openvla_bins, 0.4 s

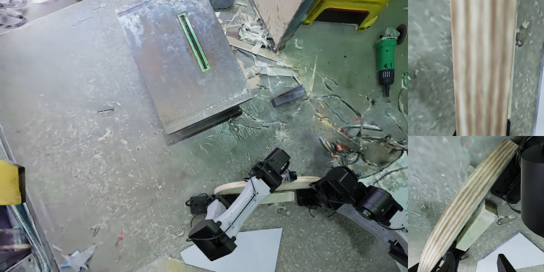R 407 198 890, -27 11 96, 50 86 4, 44. L 232 186 946, 26 36 90, 7 92 -38, 21. Camera 1072, 0 -10 -100

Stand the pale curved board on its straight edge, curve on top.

125 131 123 138 125 115 104 138 117 108 143 145 128 0
